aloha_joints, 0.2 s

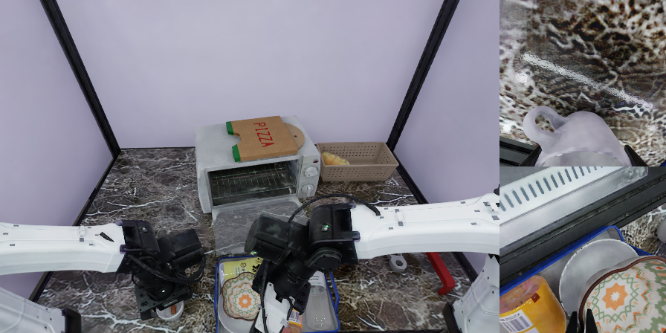R joints 79 100 79 -49 -10 -75, 58 -4 122, -10 38 -92, 46 84 29, 5. L joints -64 80 45 -55 0 -88, 94 211 40, -1 0 -100, 42 -91 0, 61. Camera -159 22 684, 75 0 -66, -2 -100 -2
[-1.112, 1.401, 0.787, -0.957, -0.005, -1.535, 0.64, 1.385, 1.746, 1.378, -0.854, -0.174, -1.314, 0.05]

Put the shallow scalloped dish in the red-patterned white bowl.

[-1.112, 1.401, 0.787, -0.957, -0.005, -1.535, 0.21, 1.383, 1.745, 1.365, -0.840, -0.173, -1.313, 0.00]
